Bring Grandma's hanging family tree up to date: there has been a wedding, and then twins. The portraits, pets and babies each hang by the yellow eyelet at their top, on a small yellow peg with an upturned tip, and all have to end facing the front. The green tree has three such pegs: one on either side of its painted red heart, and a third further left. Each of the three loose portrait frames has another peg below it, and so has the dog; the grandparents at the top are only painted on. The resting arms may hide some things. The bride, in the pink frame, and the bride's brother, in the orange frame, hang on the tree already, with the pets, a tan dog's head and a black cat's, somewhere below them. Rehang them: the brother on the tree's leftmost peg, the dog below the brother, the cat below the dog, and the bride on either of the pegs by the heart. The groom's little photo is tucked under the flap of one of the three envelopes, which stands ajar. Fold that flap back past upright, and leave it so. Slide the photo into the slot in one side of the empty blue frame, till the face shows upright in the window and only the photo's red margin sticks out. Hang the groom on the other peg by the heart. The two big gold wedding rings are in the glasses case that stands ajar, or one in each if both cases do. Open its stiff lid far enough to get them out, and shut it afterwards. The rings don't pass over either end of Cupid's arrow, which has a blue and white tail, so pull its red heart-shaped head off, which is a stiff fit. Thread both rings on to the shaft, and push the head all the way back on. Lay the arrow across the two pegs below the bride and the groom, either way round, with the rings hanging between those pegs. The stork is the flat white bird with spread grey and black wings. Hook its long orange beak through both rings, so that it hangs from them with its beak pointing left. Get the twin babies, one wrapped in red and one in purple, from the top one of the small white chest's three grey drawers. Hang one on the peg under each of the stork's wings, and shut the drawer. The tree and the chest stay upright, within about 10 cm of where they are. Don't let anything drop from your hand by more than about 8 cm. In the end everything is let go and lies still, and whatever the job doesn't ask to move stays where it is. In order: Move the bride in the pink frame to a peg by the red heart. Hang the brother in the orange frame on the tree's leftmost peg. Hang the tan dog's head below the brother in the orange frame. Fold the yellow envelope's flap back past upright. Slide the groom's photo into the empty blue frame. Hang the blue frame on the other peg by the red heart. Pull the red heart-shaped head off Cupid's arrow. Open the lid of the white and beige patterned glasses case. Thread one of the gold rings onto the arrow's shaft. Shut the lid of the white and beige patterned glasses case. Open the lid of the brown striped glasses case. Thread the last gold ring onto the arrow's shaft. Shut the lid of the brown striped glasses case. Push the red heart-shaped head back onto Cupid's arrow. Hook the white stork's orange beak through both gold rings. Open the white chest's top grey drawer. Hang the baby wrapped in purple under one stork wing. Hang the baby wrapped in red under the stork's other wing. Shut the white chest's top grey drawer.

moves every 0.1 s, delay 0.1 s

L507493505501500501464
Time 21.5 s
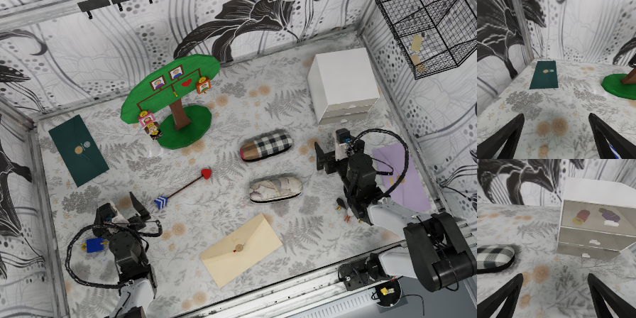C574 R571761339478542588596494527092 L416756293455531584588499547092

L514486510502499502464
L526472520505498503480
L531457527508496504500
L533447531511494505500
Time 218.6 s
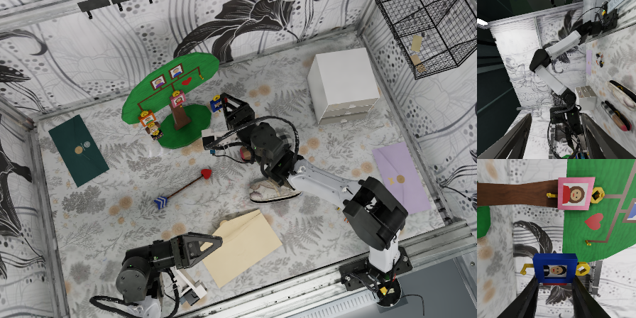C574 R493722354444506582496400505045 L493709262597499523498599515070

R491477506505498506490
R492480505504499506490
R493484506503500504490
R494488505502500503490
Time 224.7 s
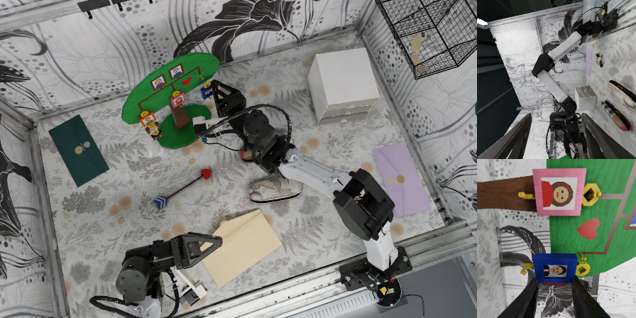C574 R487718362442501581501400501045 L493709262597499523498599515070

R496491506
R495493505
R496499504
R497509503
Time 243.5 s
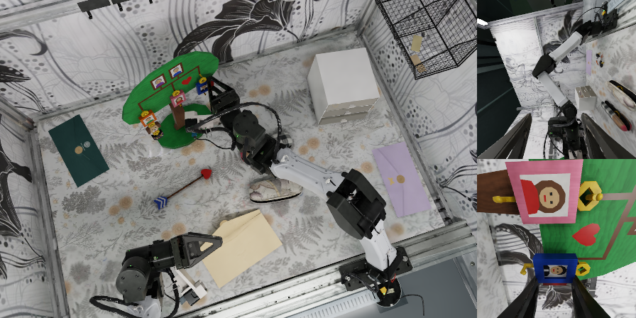C574 R485716363450500586503400501045 L493709262597499523498599515070

R501498502501497500490
R501497502501497500490
R501497502501497500490
R501497502501497500490
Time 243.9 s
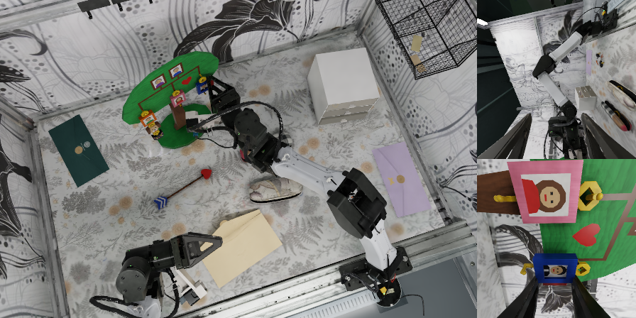C574 R485716364448500585503400501045 L493709262597499523498599515070

R501498502501497500490
R501498502501496499490
R500498502501496499490
R500498502501496499490
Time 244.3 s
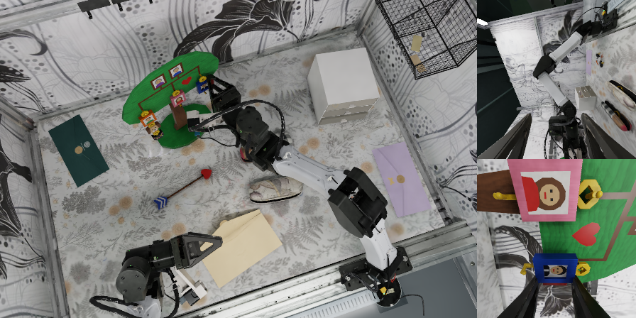C574 R485716364445499583502400501045 L493709262597499523498599515070

R500497501501497500490
R500497501501497500490
R500497501501497500490
R500497502501497500490
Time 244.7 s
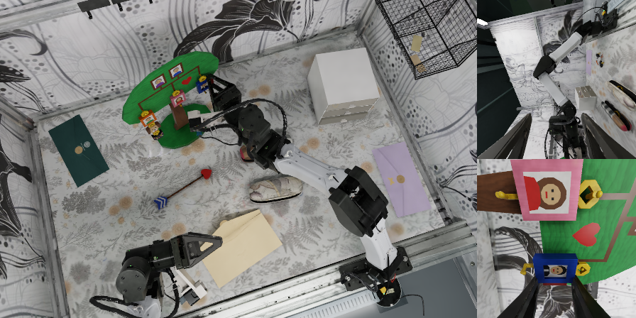C574 R484716365442499582501400500045 L493709262597499523498599515070

R500497502502497500490
R500497501
R500497501
R501497501
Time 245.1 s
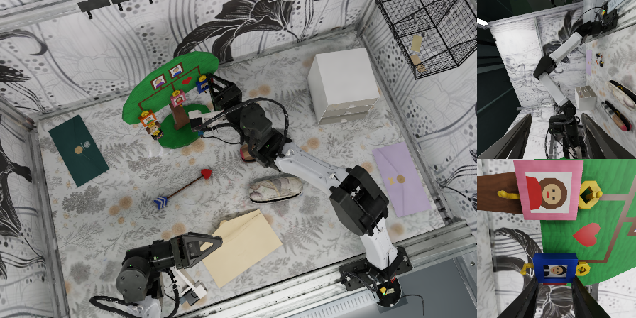C574 R484716365440499580501400500045 L493709262597499523498599515070

R501498501
R501498501
R501498501
R501498501
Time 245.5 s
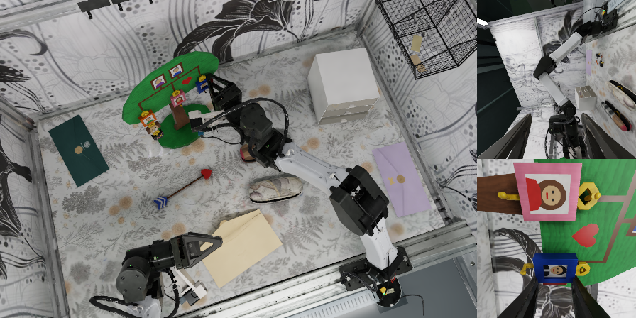C574 R484716365440499580501400499045 L493709262597499523498599515070

R501498501
R501498501
R501499501
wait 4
R499501502
R497501503
R496502505
R495502506
R495502506
R495502506
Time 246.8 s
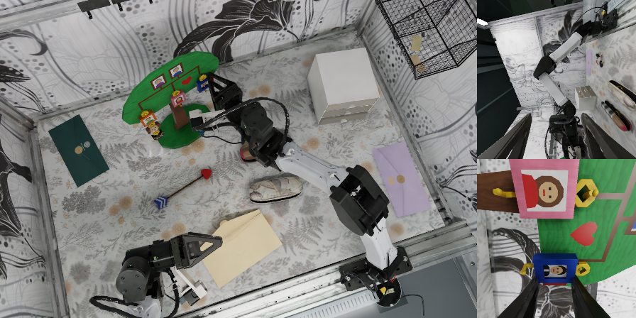C574 R484715365440498580501400499045 L493709262597499523498599515070

R496502505
R496502505
R497502504
R498502503
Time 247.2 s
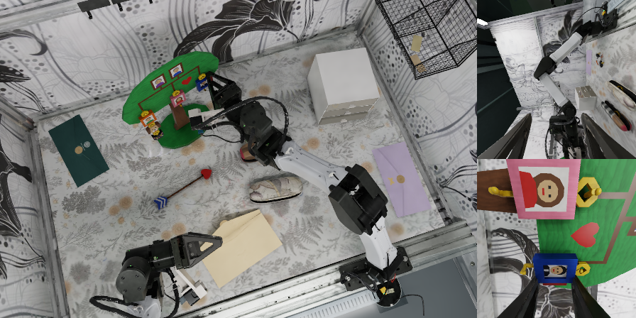C574 R484715366440498580501400499045 L493709262597499523498599515070

R497502503
R497502503
R498502503
R498502503
R498502503
R498502503
R498502503
R498502503
R498502503
R499502502
R499502501
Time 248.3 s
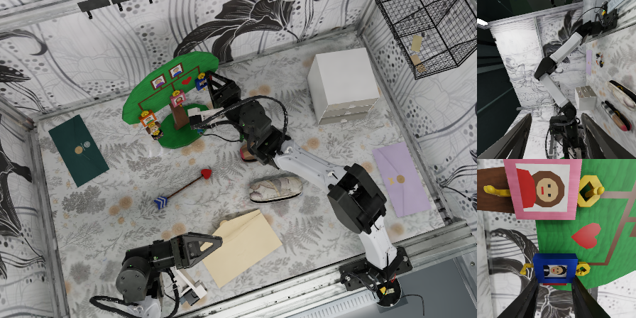C574 R483715367439498580502400498045 L493709262597499523498599515070

hold
hold
R500502500
R500502500
hold
hold
R500502500
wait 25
R500502500 L497503502497498500481
R500503500 L493506504494496499481
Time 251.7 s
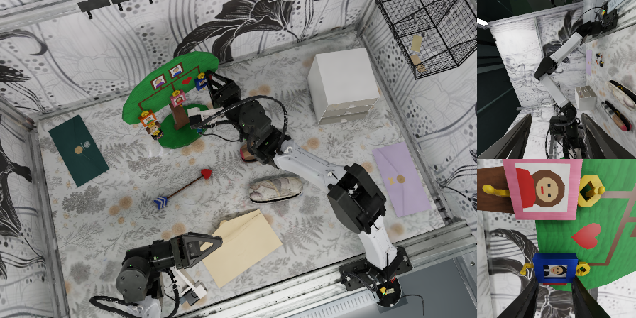C574 R483715367439498580502400498045 L493709262597499523498599515066

R500504500 L487511508488492498490
R500505500 L482517511483488497500
R500505500 L479522513479486496500
R500505500 L478526514477485495500
